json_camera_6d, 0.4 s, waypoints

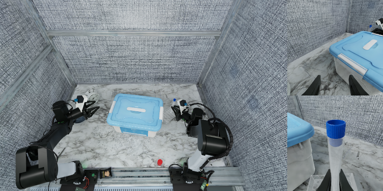R 204 80 907, -58 -50 64, 81 -45 38, 13. L -294 57 810, 76 -40 52, 64 61 -47, 49. Camera 877, 0 -64 -77
{"right": {"position": [0.204, 0.080, 0.907], "rotation": [-0.096, -0.738, -0.668, 0.807, -0.450, 0.382], "gripper": 0.013}, "left": {"position": [-0.294, 0.057, 0.810], "rotation": [0.128, -0.690, -0.713, 0.640, 0.606, -0.471], "gripper": 0.049}}

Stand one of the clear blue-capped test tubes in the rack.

{"right": {"position": [0.204, 0.094, 0.923], "rotation": [-0.100, -0.735, -0.670, 0.808, -0.453, 0.377], "gripper": 0.000}, "left": {"position": [-0.294, 0.057, 0.810], "rotation": [0.128, -0.690, -0.712, 0.640, 0.606, -0.472], "gripper": 0.050}}
